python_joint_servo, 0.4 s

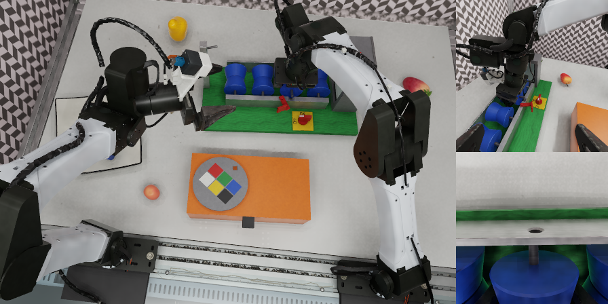R joints 28 141 124 -64 5 23, 463 -75 45, 18 1 -98, 8 -100 0, 55. L joints -14 79 39 22 52 14, 321 86 230, 37 -91 -18, -93 -38 1, 88. Camera -11 50 799, 33 2 -94, 10 -99 1
right.servo_j([0.488, 2.458, 2.172, -1.124, 0.082, 0.395])
right.gripper.move(0.055)
left.servo_j([-0.245, 1.375, 0.678, 0.381, 0.911, 0.253])
left.gripper.move(0.088)

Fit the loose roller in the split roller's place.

right.servo_j([0.489, 2.452, 2.164, -1.102, 0.101, 0.393])
right.gripper.move(0.015)
